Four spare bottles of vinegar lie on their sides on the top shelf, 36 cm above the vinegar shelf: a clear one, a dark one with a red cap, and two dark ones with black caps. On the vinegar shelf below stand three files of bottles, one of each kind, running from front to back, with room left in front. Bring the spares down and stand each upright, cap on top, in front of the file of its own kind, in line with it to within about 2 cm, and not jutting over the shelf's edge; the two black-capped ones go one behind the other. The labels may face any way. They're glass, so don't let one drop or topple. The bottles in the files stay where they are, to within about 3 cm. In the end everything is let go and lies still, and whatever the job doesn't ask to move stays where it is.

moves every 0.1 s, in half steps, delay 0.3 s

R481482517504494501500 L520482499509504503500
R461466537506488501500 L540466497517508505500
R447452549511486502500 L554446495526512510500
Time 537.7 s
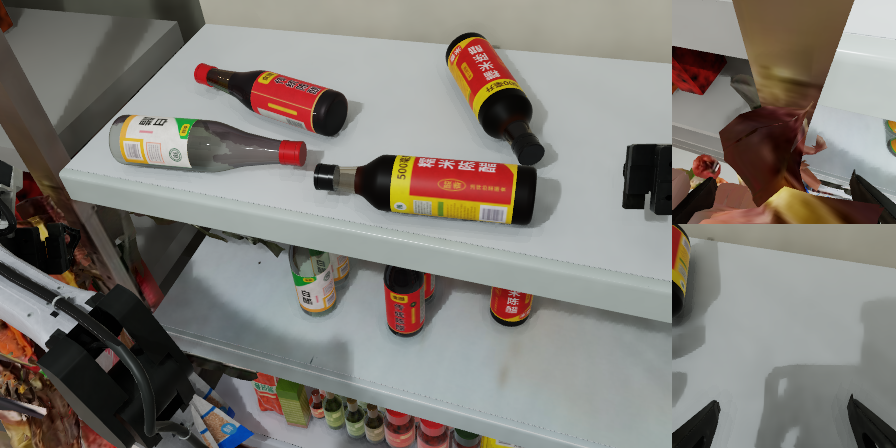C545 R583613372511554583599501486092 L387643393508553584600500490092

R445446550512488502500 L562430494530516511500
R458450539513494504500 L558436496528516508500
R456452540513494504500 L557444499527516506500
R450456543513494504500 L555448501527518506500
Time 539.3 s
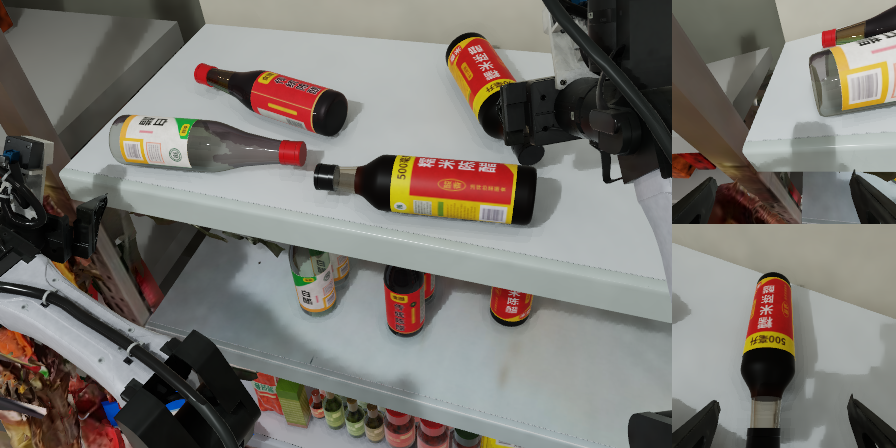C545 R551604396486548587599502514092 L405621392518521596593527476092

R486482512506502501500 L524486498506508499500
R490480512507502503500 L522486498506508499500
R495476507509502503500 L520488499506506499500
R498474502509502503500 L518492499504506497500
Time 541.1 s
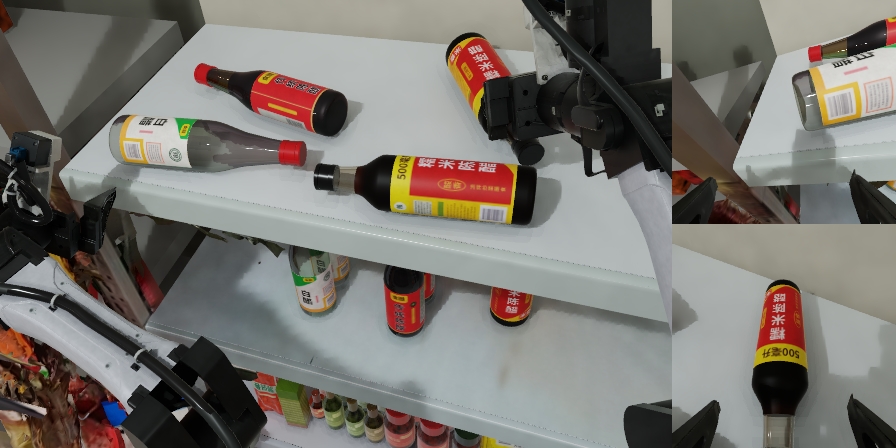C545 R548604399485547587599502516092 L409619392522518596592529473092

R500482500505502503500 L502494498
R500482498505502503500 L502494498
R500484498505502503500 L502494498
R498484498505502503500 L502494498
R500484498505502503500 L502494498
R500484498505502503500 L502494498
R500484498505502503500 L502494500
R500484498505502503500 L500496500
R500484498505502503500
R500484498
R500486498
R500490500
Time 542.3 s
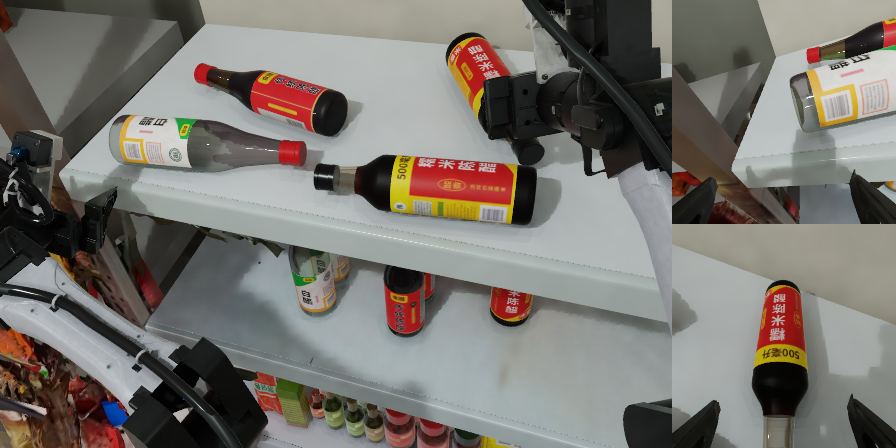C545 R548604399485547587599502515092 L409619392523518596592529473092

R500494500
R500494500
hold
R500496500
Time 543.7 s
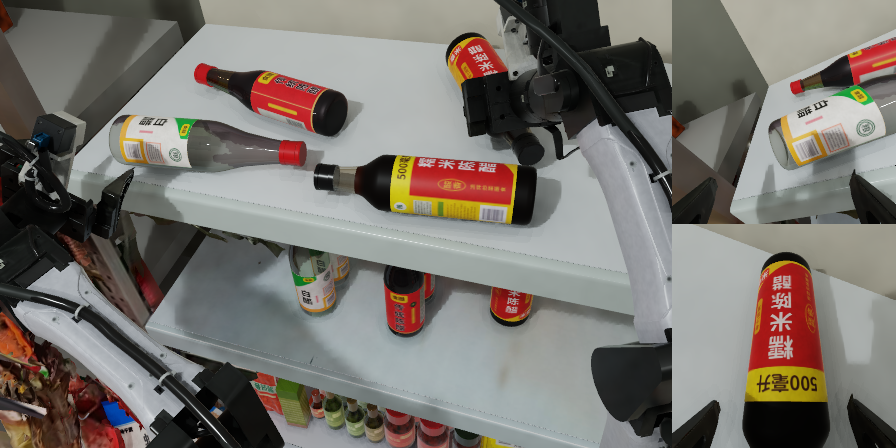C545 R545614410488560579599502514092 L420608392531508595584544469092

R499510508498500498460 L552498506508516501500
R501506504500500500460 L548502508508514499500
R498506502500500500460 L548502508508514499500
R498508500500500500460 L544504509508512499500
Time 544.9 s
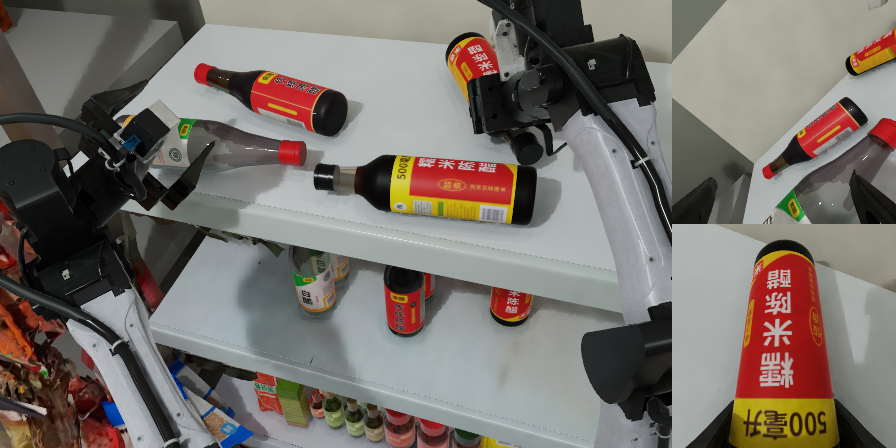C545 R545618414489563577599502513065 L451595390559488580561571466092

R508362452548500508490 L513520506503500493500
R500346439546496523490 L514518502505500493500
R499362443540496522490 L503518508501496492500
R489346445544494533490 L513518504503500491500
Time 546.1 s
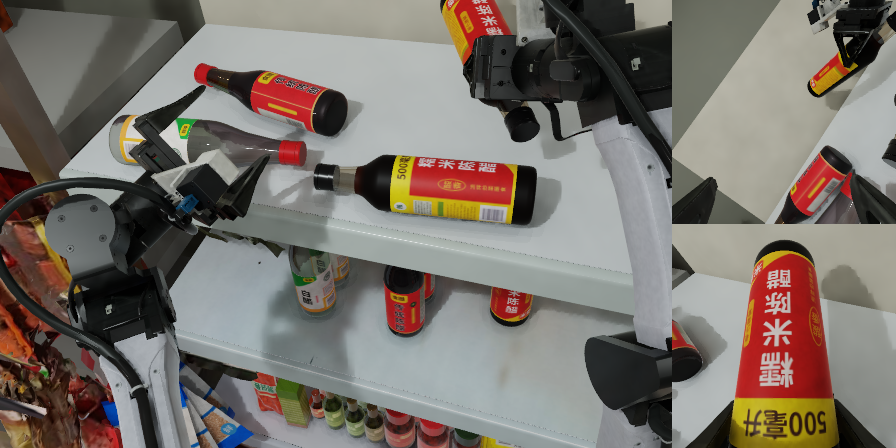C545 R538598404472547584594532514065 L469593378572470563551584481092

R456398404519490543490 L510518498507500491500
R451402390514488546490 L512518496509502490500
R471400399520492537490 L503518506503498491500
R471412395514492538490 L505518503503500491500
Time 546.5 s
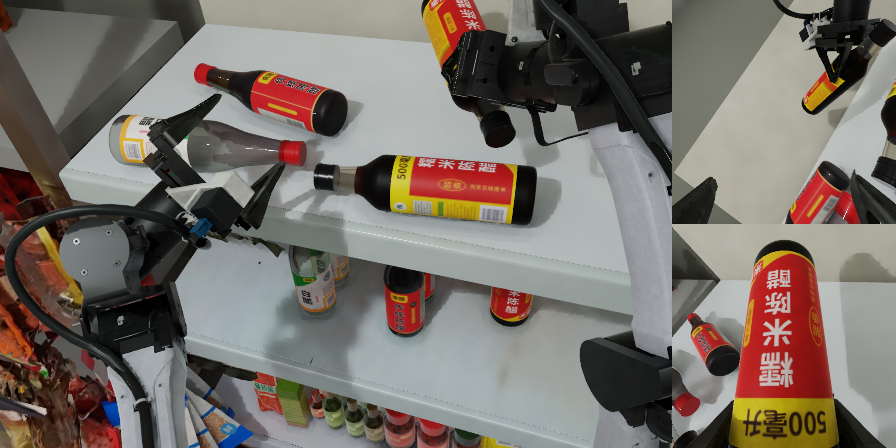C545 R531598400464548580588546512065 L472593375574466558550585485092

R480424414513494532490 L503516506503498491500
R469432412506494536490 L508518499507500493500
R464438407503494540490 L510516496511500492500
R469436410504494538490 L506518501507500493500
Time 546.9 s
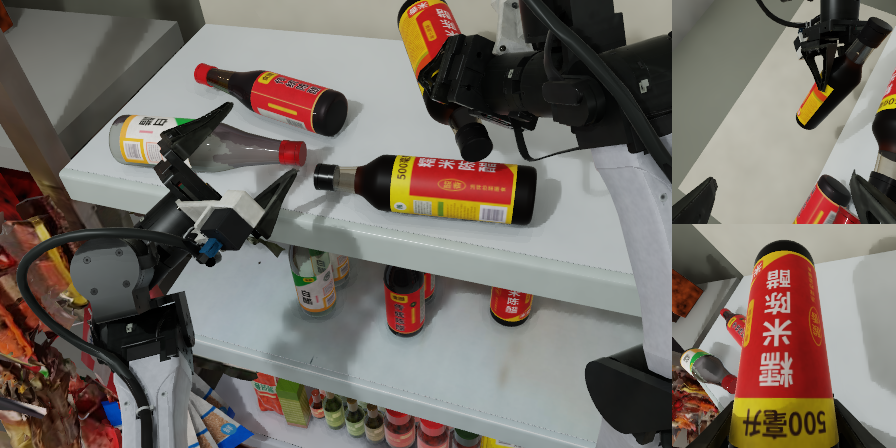C545 R523594390455545577580559512065 L475593371577463552549586489092

R472428405505496544490 L506518501507500493500
R475418401504498548490 L508518499509502492500
R483422412505498544490 L506518499507500493500
R486422417505498544490 L505518503503500491500
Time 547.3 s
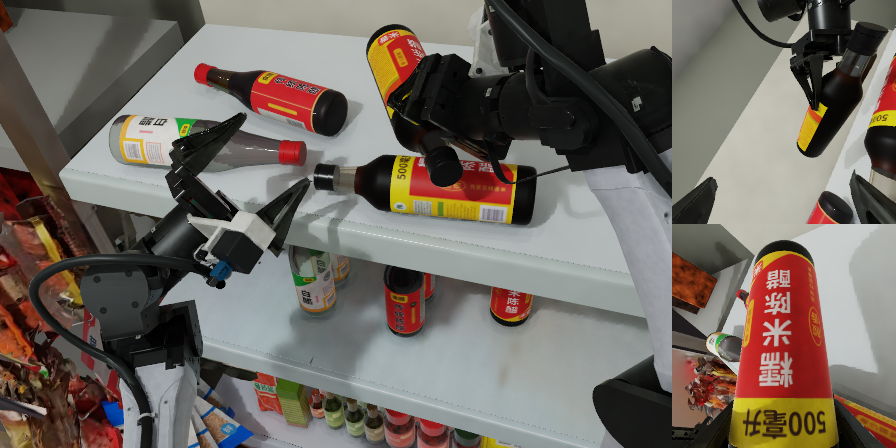C545 R513596380445547569570572507065 L479593366580458544548587496092

R490428429505500542490 L505516503505500491500
R491430433505500540490 L503516504505500493500
R501432443506500536490 L498516511501496492500
R508432452509502531490 L496516515497496492500
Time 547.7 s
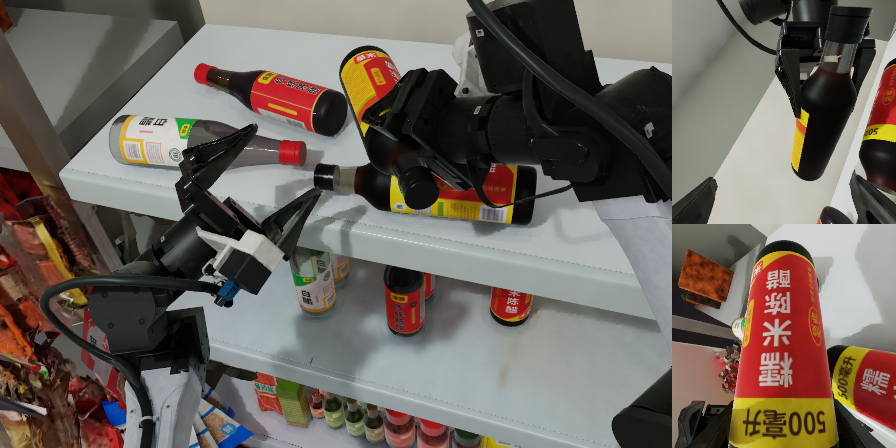C545 R506595371438544565559580502065 L482594363581455537548588500092

R513430457511502531490 L498516514497496492500
R513428457513502528490 L496514513497496492500
R517428457515500528490 L496514513499496492500
R517428459516500526490 L494514515497496492500
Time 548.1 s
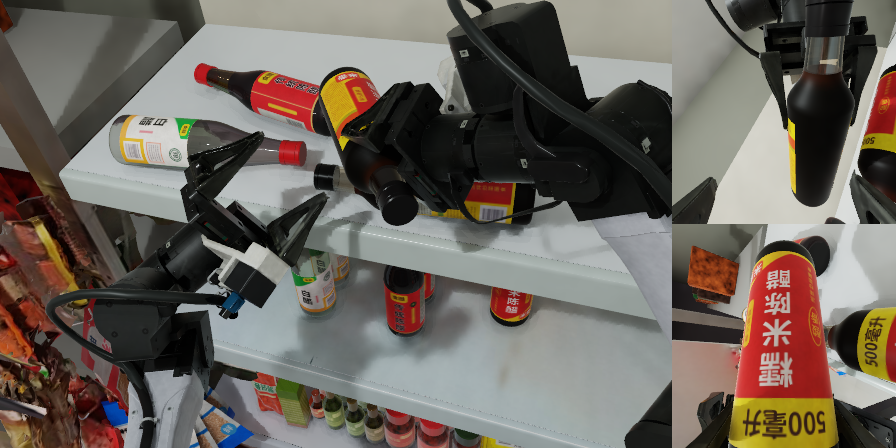C545 R501595366433544560552586495065 L483594361582454534548588502092

R520428460516500526490 L495514517496496490500
R520428462516500526490 L495514517494498491500
R522430464516500526490 L495516519494496491500
R525430469520502521490 L494516523492496491500
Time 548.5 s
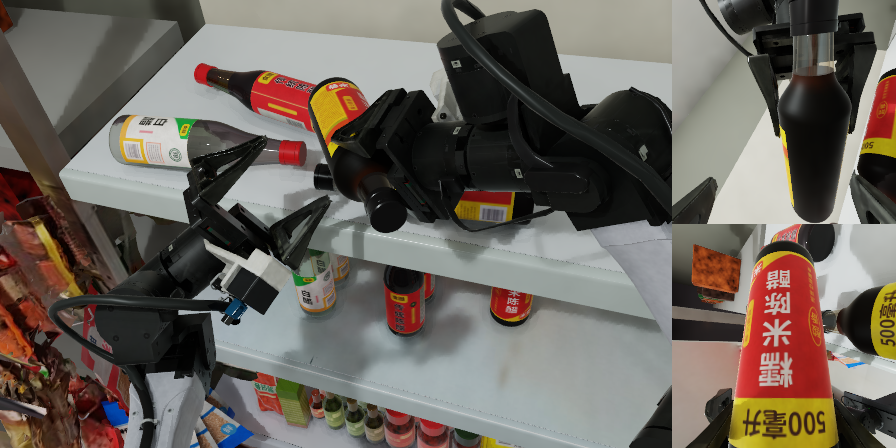C545 R498595363431543558548588492065 L484594360583453532548588505092

R528430473521502519490 L494516523490496491500
R531430477523502518490 L492514524490496491500
R533430478523502518490 L492514524490494491500
R533430476523502518490 L492514526490494491500
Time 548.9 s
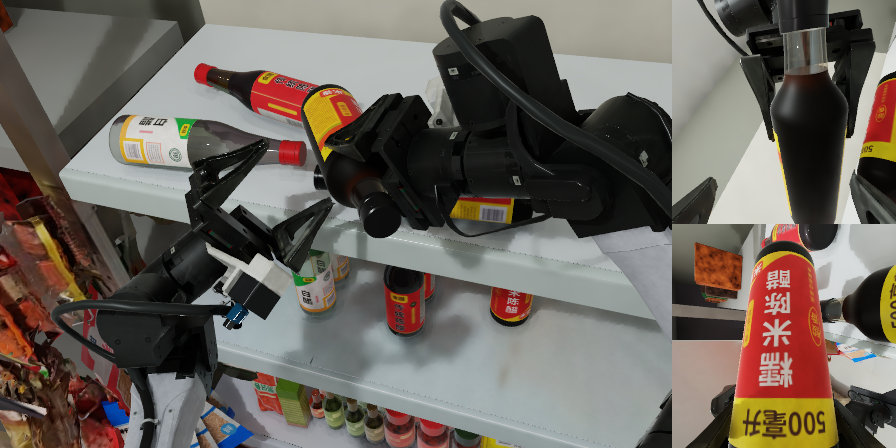C545 R497595361430543557545588490065 L484594359583453530548588506092

R533430476523502516490 L492514524490494491500
R533428476523502516490 L492514524490496491500
R533428476523500518490 L492514524490496491500
R533426476523500518490 L492516526489496492500
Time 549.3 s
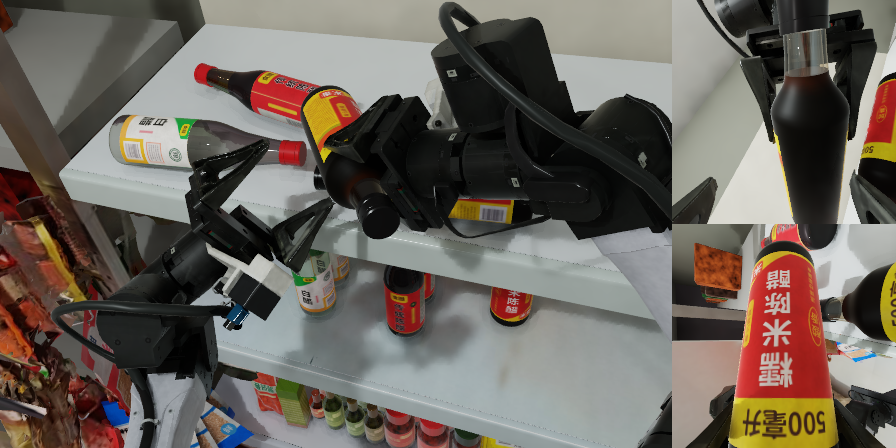C545 R497595361430543558545589489065 L484594359583453530548588506092

R533428476523500518490 L492516526489496492500
R530428475523500518490 L492516526489496492500
R530428475523500518490 L492516526489496492500
R533428476523500518490 L492516526489496492500
R533428476523500518490 L493510521491496493500
R533428476523500518490 L494506515493498495500
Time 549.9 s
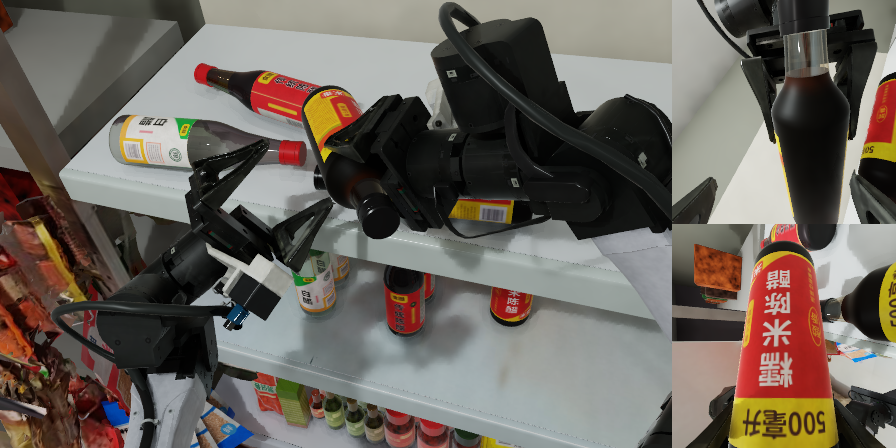C545 R497595361430543558545588489064 L484595360582452531549587505092

R530428475523500518490 L496504511
R530428475523500518490 L498506511
R531436477521500515490 L498506511
R525448482518500511490 L497504509
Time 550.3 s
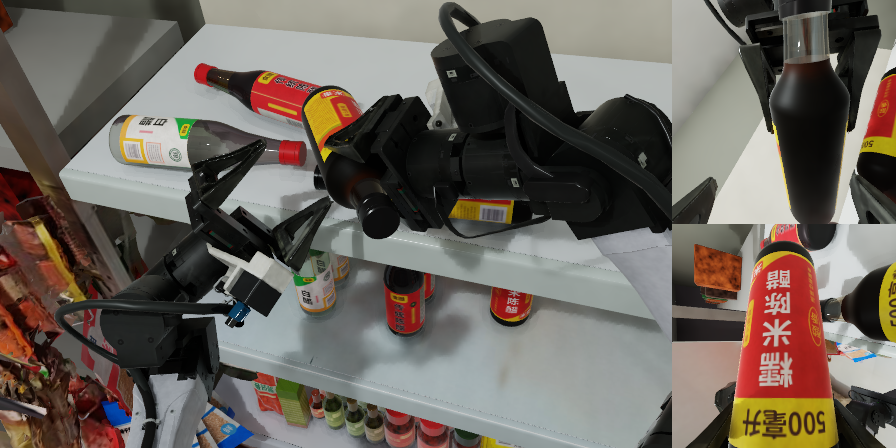C545 R497594361430541558544589490064 L483596361581451533550586504092

R522452486518500509490 L497504509
R520452487516500510490 L497504509
R520452487516500510490 L497504509
R520452487518500509490 L497504509
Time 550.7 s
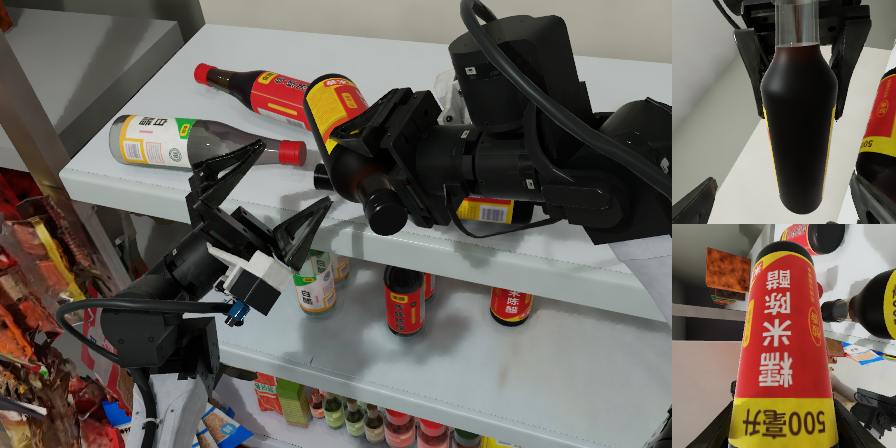C545 R499592360429538559542590492064 L483596361581451533550586504092

R520450487518500511490 L499504506
R520450487518500511490 L499502504
R520450487518500511490
R520450487518500511490
R520450487518500511490
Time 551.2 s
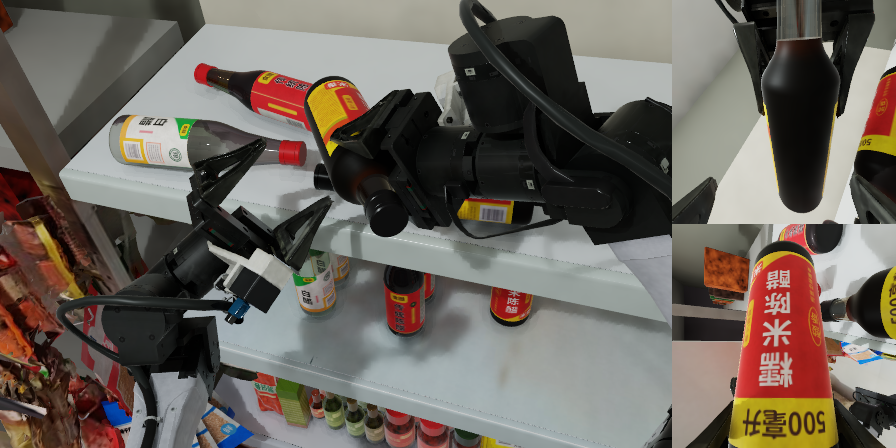C545 R499593360429539559543590492064 L483596362581452533551586503092

R520450487518500511490
R518452487518500511490 L517490503500498502500
R518458487515500508490 L534480507501498506500
R514474488511500504490 L548466510506494509500
R507484495508500501490 L554446509514490512500
R503488495506500501490 L549446516516488512500
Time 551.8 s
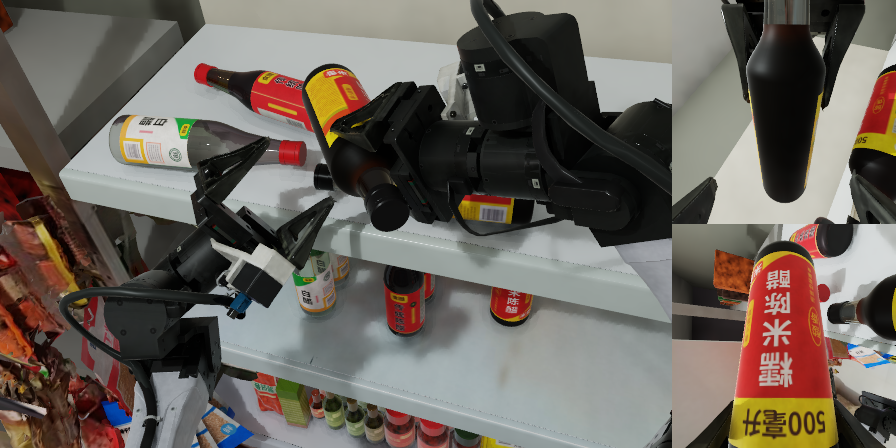C545 R500589359428533560539592496064 L486599366582456537550586492092

R503488493506500501490 L542448521518486509500
R503488491 L527452514519488505500
R500488490 L519458505517492503500
R496488487504494501490 L510468498513494504460
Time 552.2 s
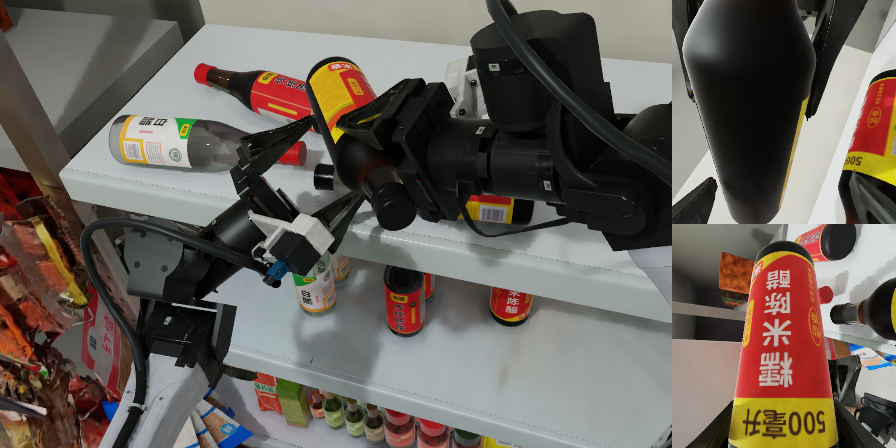C545 R501588360429533563539592496064 L496595370584462539545589490092

R498488486504494501490 L507474493511498502460
R496484487505492503490 L509486490509502505460
R496480487505492505490 L513492490507506507460
R496480488505492505490 L511492490507506505460
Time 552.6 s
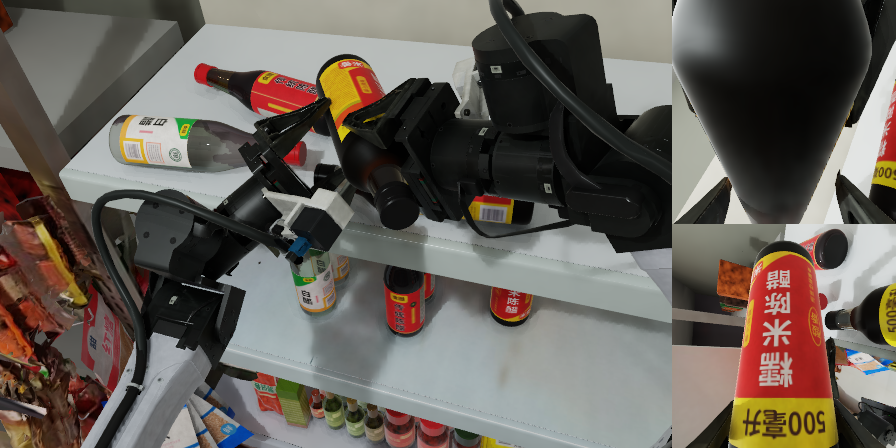C545 R502589360431534564541591495064 L496591372581460542546589496060

R494480489505492505490 L511494490507506505460
R489494494500492502528 L505482483511504502490
R485508496498490498528 L500468476514502502490
R480524501491490495523 L495454468518500497490
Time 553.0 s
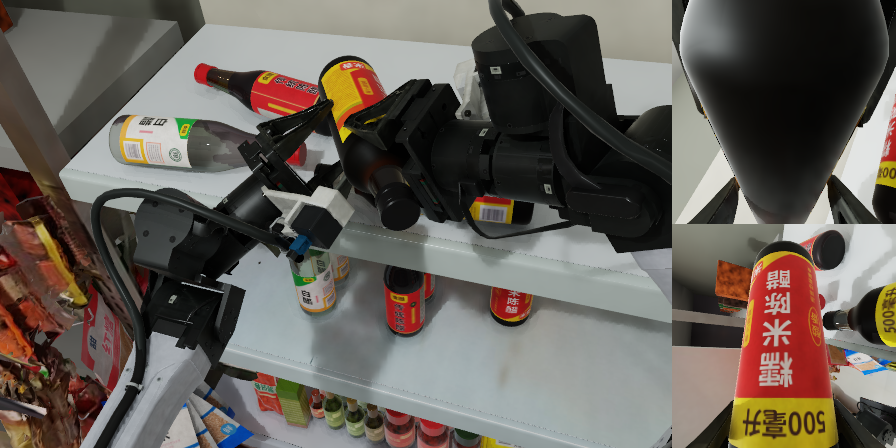C545 R502589360431534564541591495064 L497591372581460542546589496060

R474552504484492486500 L483432458525496492490
R474558504481492485500 L478424455527496490490
R476562504479492483500 L476420453527494490490
R492548491479492485500 L477422459527494490490
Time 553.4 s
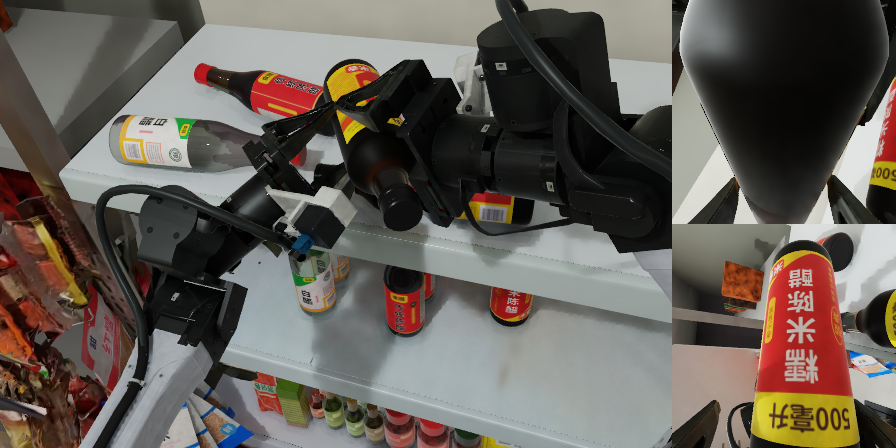C545 R502587360430531564539592497092 L498592373582462541545589494060

R507532479482492489500 L475420460527494490490
R519520470484494488500 L470418428518502485490
R529518467484494488500 L468414394511508482490
R515524481486496488500 L468412392513508482490
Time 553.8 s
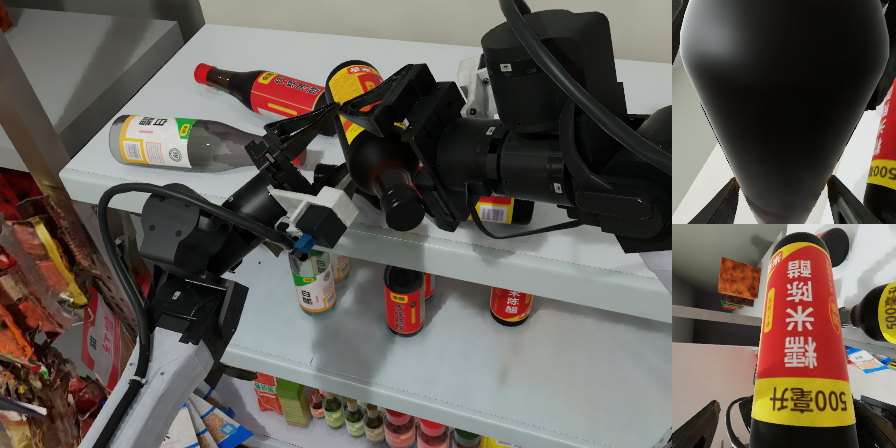C545 R504587357429533563540592496092 L498593373583462542544590494060

R509532494493492483500 L467400374513514478490
R493546509490494479500 L467404398515508479490
R504540501496490478500 L468408392504512477490
R508536497497490480500 L467404400506510477490
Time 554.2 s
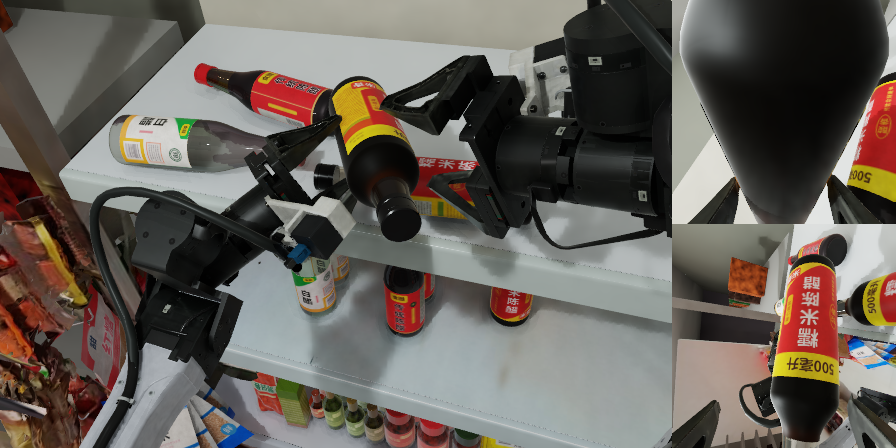C545 R512581350428530563538592500092 L498594365585466539544588483060

R512536500506486473500 L468404382502516473490
R497540505500486476500 L461394397512510472490
R482548511494486477500 L456392416520504472490
R485552517497484472500 L455396412511506470490
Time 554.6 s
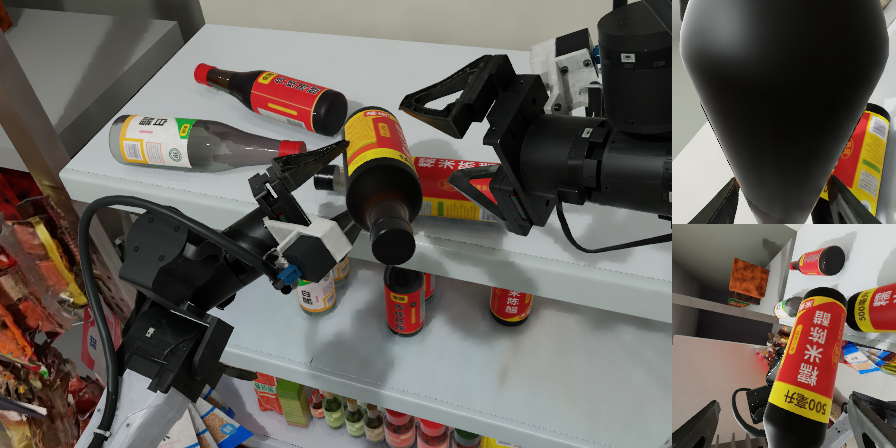C545 R517579348429528564541591506092 L500596358588471537541585468060

R490560526504482465500 L473424407495514472490
R493564530511476458500 L485446407486520474490
R489564532515472457500 L483462424479516473490
R484562535517468459500 L480478442473510474490
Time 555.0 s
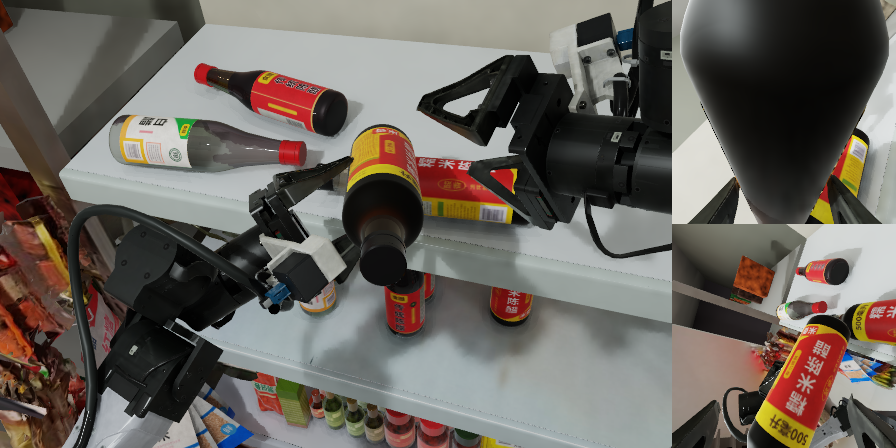C545 R521579348429526565549585519092 L504597347592472529538581455060

R477560532507472466500 L472474464482502475490
R479562530503472469500 L471482474478498475490
R485564535505472469500 L472488476473498472490
R486564537501476471500 L471484474475500472490
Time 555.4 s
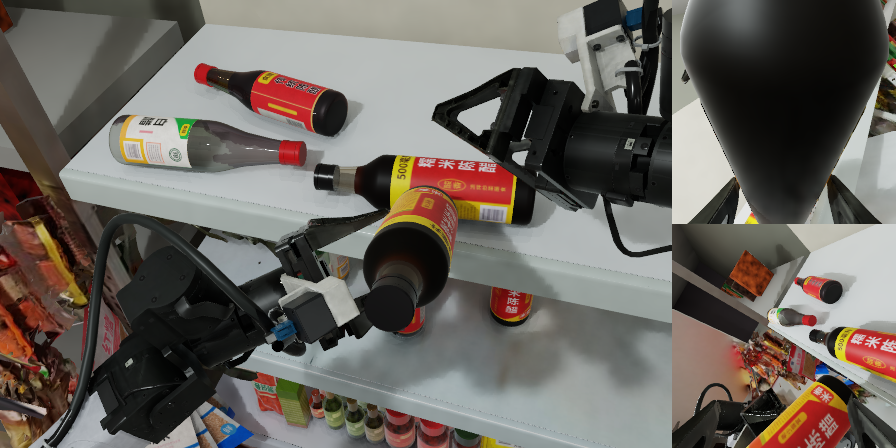C545 R523580351428526564559572537092 L508604338594476523533572439059

R486562537502474473500 L477484486475496472490
R488562538502474475500 L483480495472492468490
R492564540502476475500 L486482498470492468490
R494564537502476475500 L493488505469490471490
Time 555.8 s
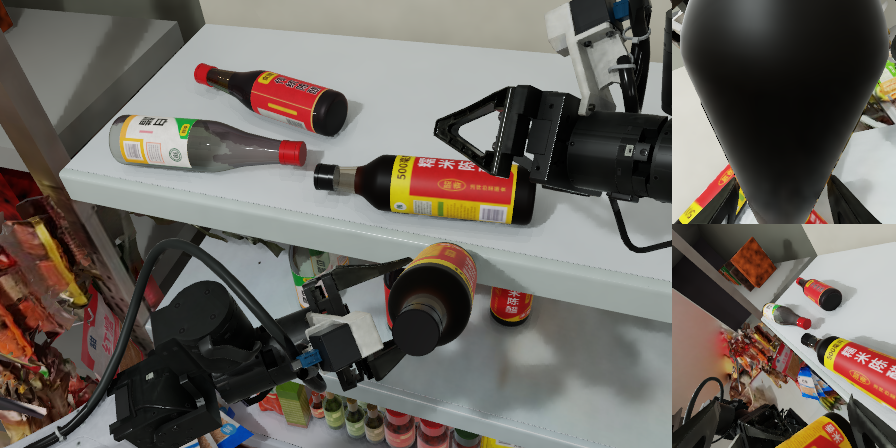C545 R524582353427527563563560548092 L513616334595483524530564429059

R496564537502476477500 L500490510469488471490
R496564539503476479500 L506486509468488469490
R493560534495478485500 L499474508473490472490
R495560533495478485500 L502480510473488474490
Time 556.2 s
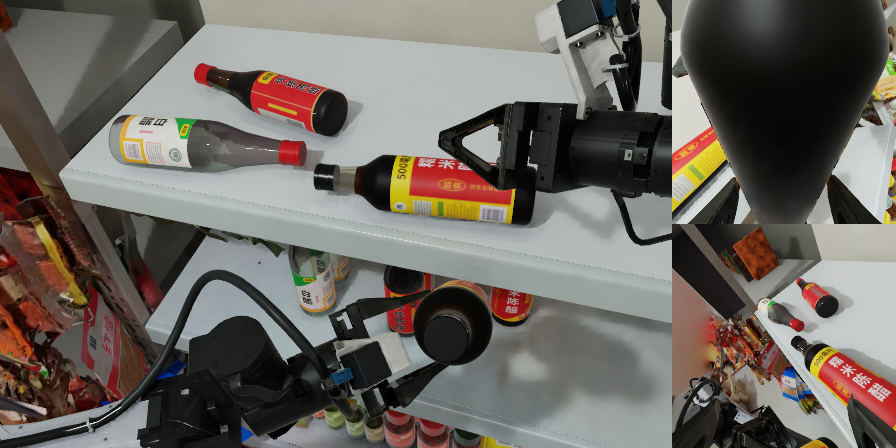C545 R526584356426527562566546559092 L517627334594485531535552422059

R500560536497480484500 L506478509475486470490
R503564540499478484500 L510478511472486466490
R500560536494480489500 L506472509477488471490
R499558533496480488500 L506480511477486473490
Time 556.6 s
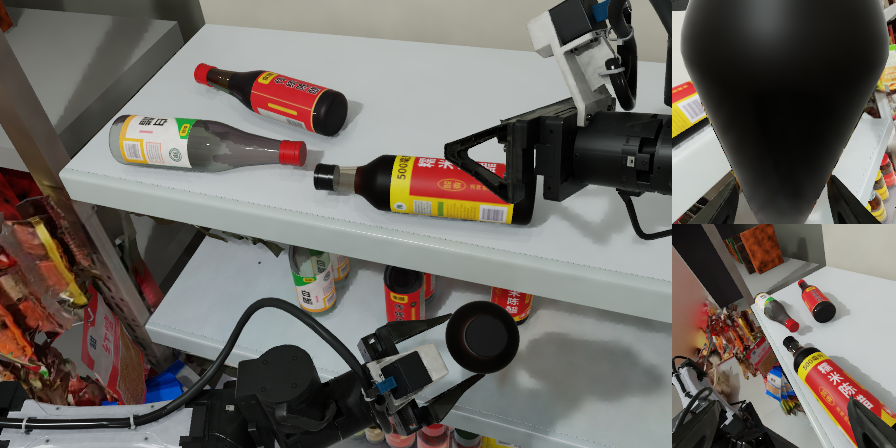C545 R527587358425527560566530569092 L524639335591491541541541419059

R502558534498480488500 L510482509475486470490
R506562537500480488500 L516488510472484468490
R504558534496482490500 L511482508477488471490
R503558532496480490500 L510488511477486473490
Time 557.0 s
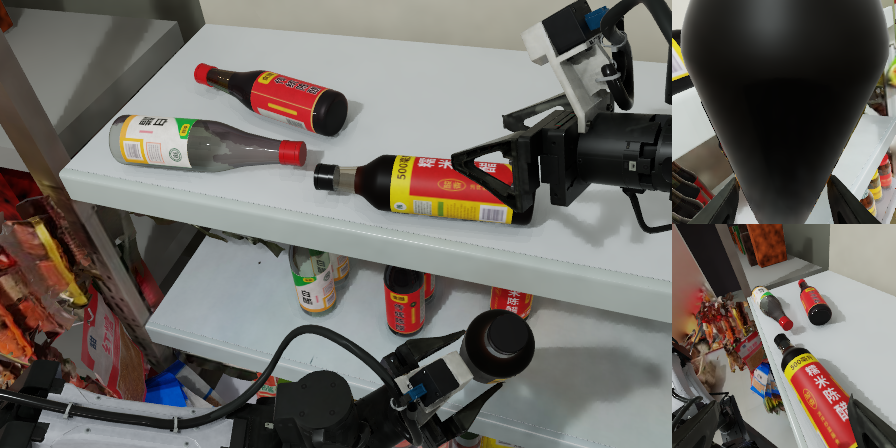C545 R528589360423528558564519575092 L528648337587495549548534419059

R505558532498480490500 L510490511477484471490
R508562535498480490500 L514498512475482470490
R506558536495482495500 L511490508479486473490
R506558534495482495500 L510496511479484473490
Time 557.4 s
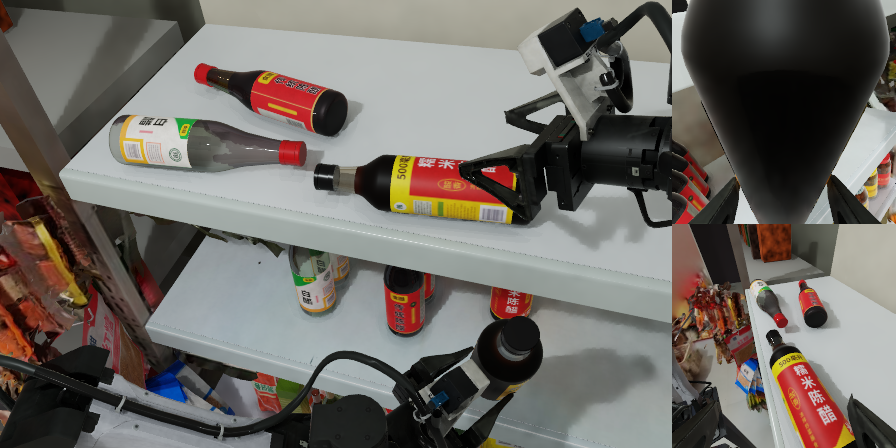C545 R530591362422527557560504580092 L531659339582500557556525421059

R506560536495482495500 L510498511477482469490
R508560535497482492500 L511508514475480470490
R508558533493484495500 L508502511479484473490
R506556534489484498500 L506496511481484473490
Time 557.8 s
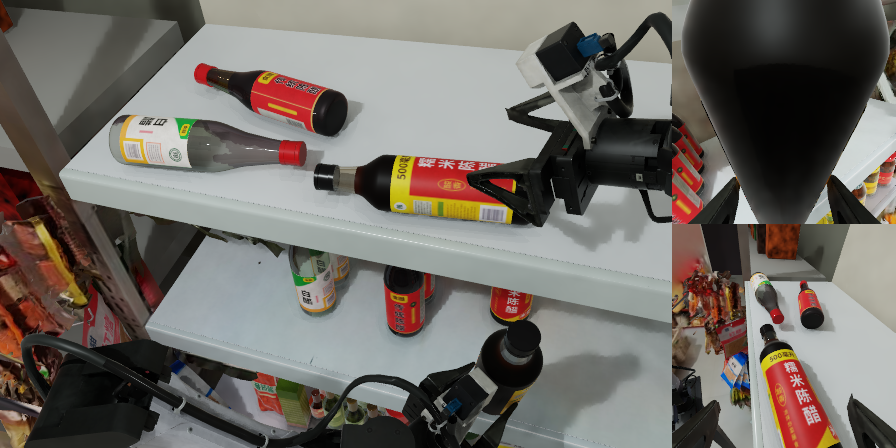C545 R531594365421527555555489583092 L533671341575505566564516425059

R506556534486486502500 L506484509485484470490
R505558532482488503500 L507480507485484470490
R505554530481490505500 L507480505488486474490
R503550528479490506500 L507474505490488473490
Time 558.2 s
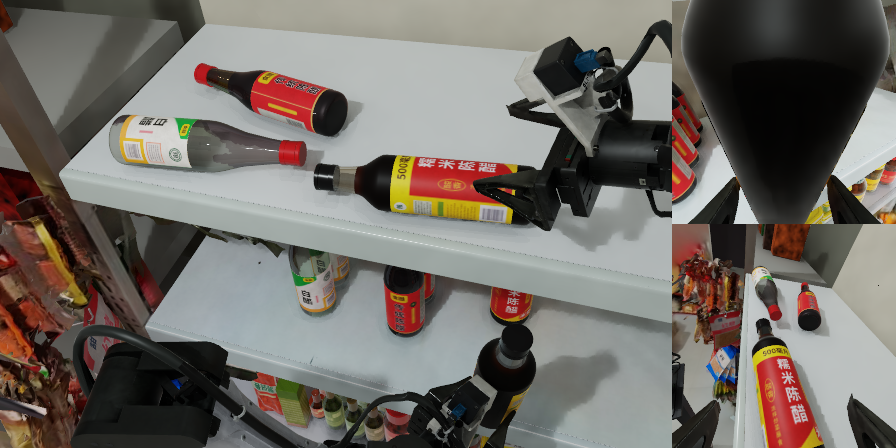C545 R532596366421527554549477584092 L533680343569510571571510430059

R503550528477492508500 L509466505491490473490
R505550528477492508500 L509464505494492475490
R505550528475494508500 L509464503494492475490
R504548526475492508500 L509466503494492477490
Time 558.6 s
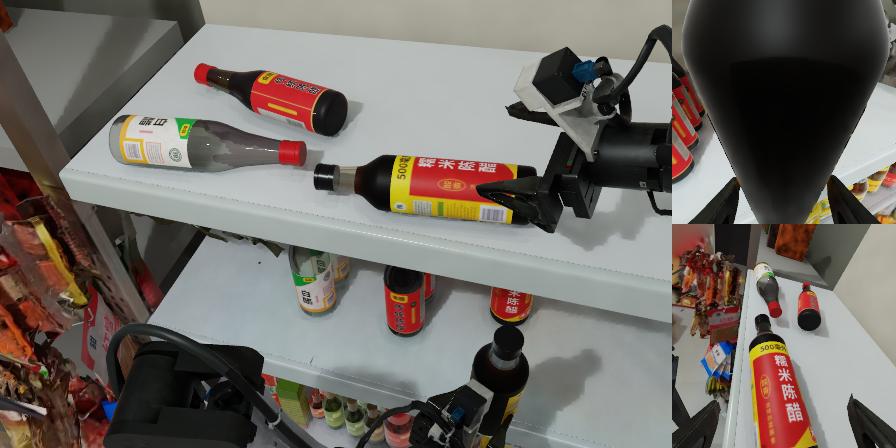C545 R532596366420527553547473584092 L533685344566512574574506433059

R502548526473494509500 L509466503494492479490
R502548526473494510500 L509462503496492478490
R502548524471494511500 L511458502496494478490
R502546524469494511500 L510454500498494478490
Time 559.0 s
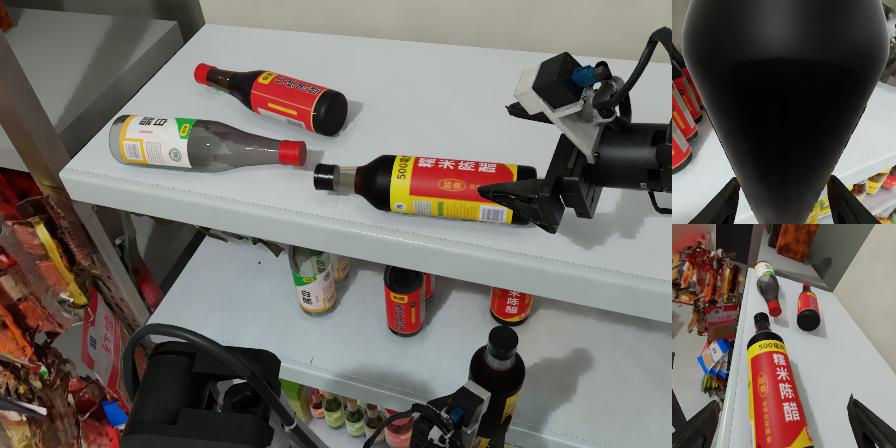C545 R533597367420527553545470584092 L532687344564513575576504435059

R502544522469496511500 L512450500498496478490
R502544522469496511500 L512450500498496478490
R502542522469496511500 L512448500498496478490
R502542522471496511500 L512448500501496480490
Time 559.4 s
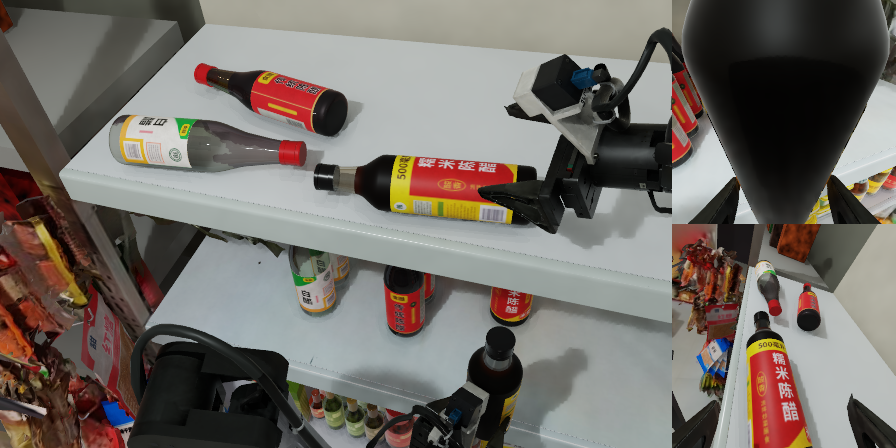C545 R533598367420527553545469584092 L532688345563513576577503436059

R502542522471496511500 L512448500501496480490
R502542522469496511500 L512448500501496480490
R502542522469496511500 L512450500501496480490
R502542522469496511500 L512450500501496480490
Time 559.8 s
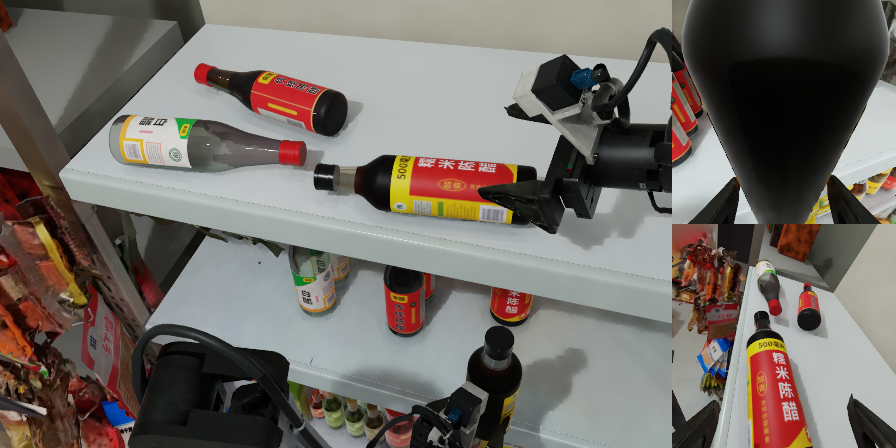C545 R533598367420527553545469584092 L532688345563513576577502436059

R502542522471496511500 L510450500501496482490
R502542522471496511500 L510450500501496482490
R502542522471496511500 L510448500501496482490
R502542522469496511500 L510448500501496482490
R502542522469496511500 L512448500501496480490
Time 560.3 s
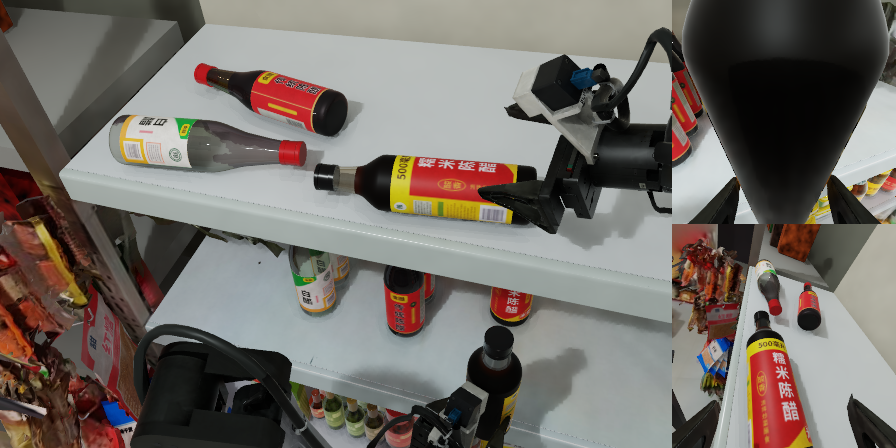C545 R533598367420527553545470584092 L532688345563513576577502436059

R503536520475498510500 L512448498501498480490
R502530514479498510500 L512448498501498482490
R502528512479498510500 L510450498501498482490
R500526510481496509500 L510450500501498482490
R500526510481498509500 L510450498501498482490
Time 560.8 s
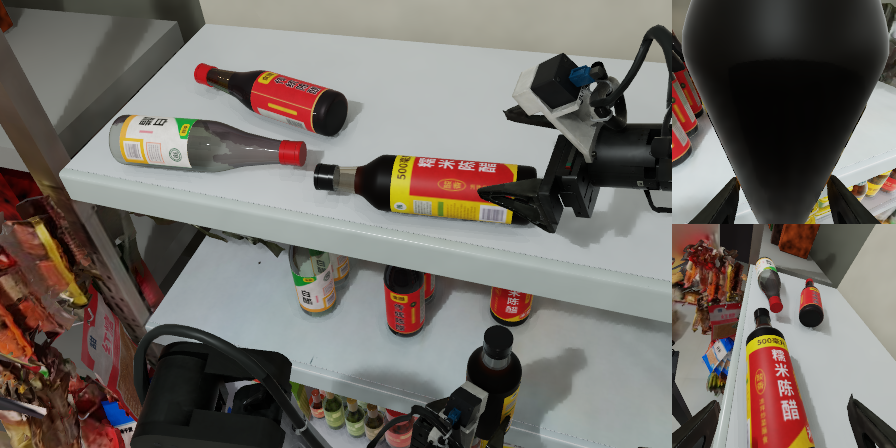C545 R533600369419529551545474586092 L532688345563513576577501436059

R500526510481498507500 L512450498501498482490
R500526510481498507500 L512450498501498482490
R501524508481498507500 L512450498501498482490
R501524508481498507500 L512450498501498482490
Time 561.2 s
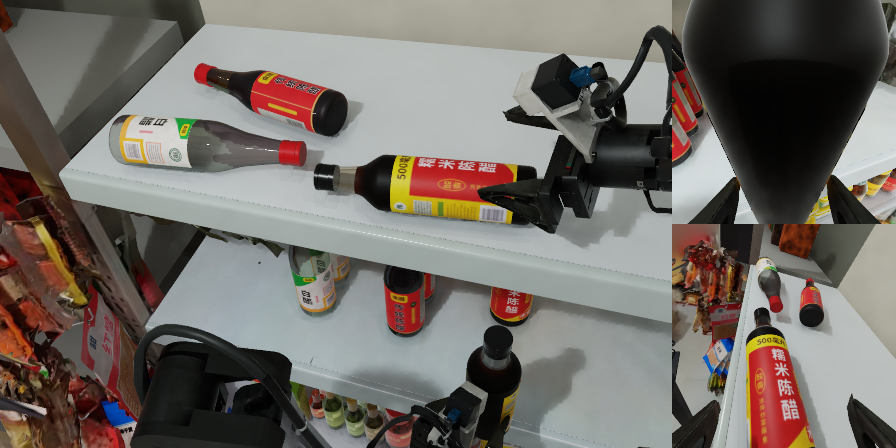C545 R533600369419528551545474586092 L532688345563513576577502436059

R500524510481498507500 L512450498501498482490
R500524510483498507500 L510454500499498484490
R500522510483498507500 L510458500500498486490
R500524510483498507500 L510462500500498488490
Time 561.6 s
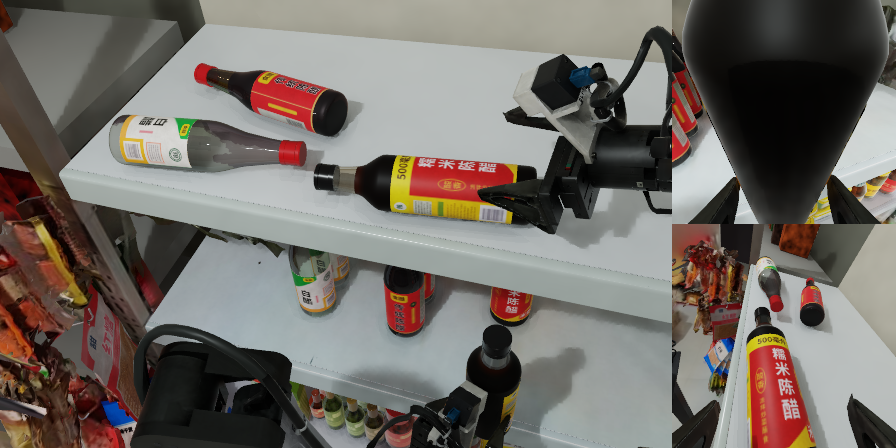C545 R533600369419529551545475586092 L532687345563511576577500436059

R500524510483498507500 L512466500500498490490
R500524510483498507500 L514468498500500490490
R500524510483498507500 L514468498500500490490
R500524510483498507500 L514468498500500490490
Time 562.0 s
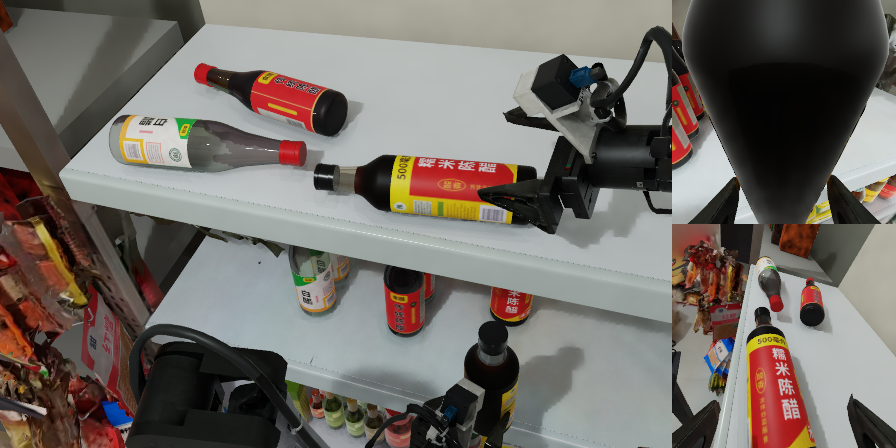C545 R533600369419529551545475586092 L532686345563510577578499437059

R502522510483498507500 L514468498500500490490
R501516508485498507500 L514468498498500488490
R501510506491500506500 L516468497498500488490
R500504502 L516468497498500488490
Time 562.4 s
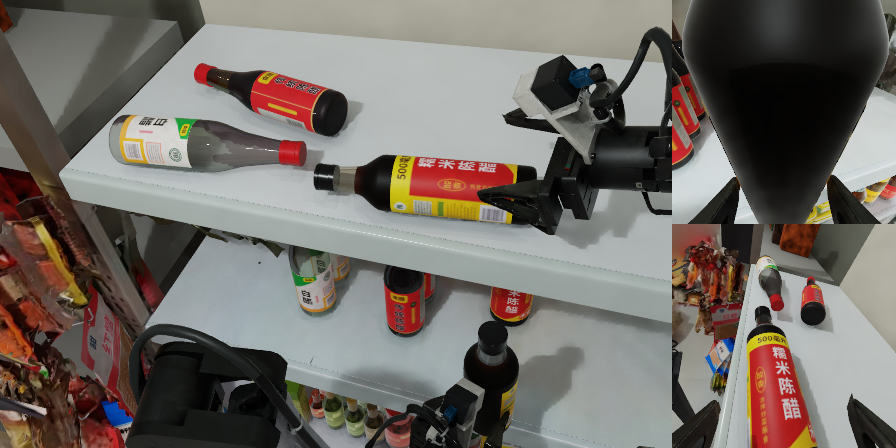C545 R533602369418530549544479587092 L532686345563510577578499437059

L516468497500500488490
L514468498500500488490
L514470498498500490490
L514474498499502492490
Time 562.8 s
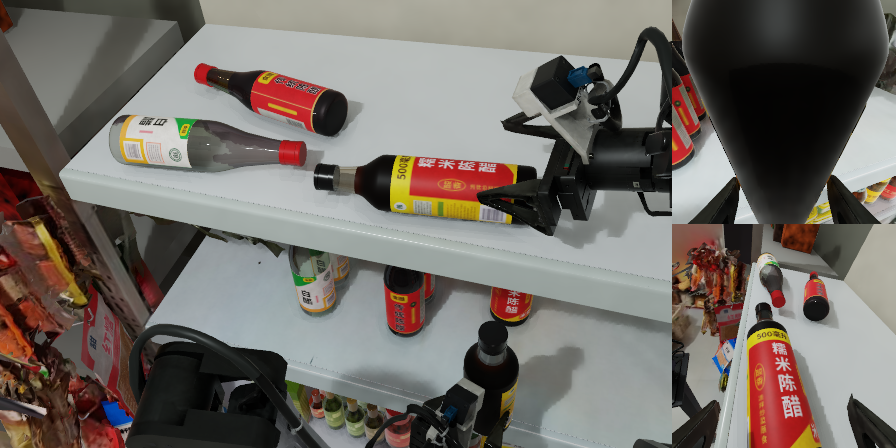C545 R533603370418530548545482588092 L532686345562510577578499437059

L514472498498502490490
L516468497498502488490
L516468497498502488490
L516468497498502488490
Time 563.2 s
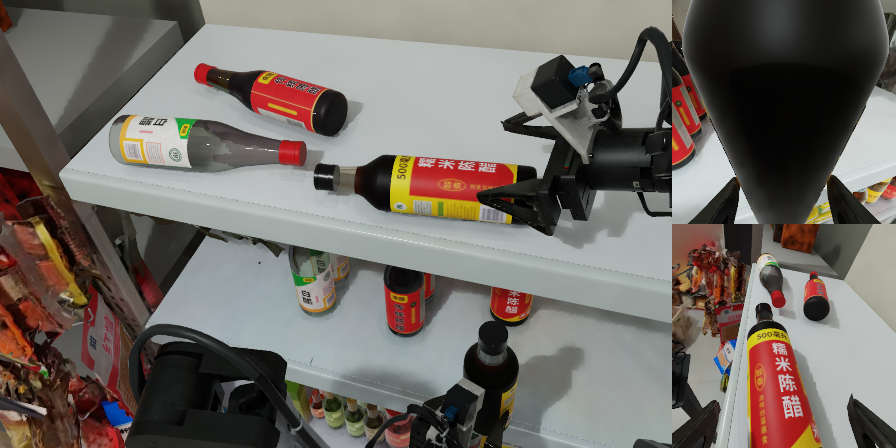C545 R533603370417530548545483588092 L532686345562511578578500438059

R494510503501492496500 L528472524496492488490
R491520506501486492500 L543476550492484489490
R489520510501484492500 L541480552492484489490
R488522516504482489500 L537494563491480493490
